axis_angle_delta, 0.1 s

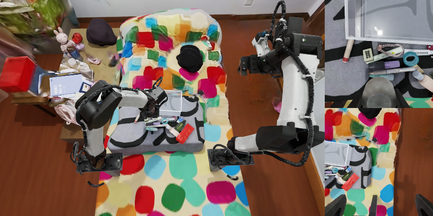R 273 -352 474, 47 1 -88, 1 -100 0, 94. L 260 73 140, 24 1 -97, -6 -100 -2, 38. Camera -174 21 996, 48 -2 -88, -4 -100 0

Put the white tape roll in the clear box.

right position: 0.0 0.0 0.0
left position: 3.6 0.8 0.2; rotation: 0.69 0.27 -0.67 7.5; gripper: 2.8
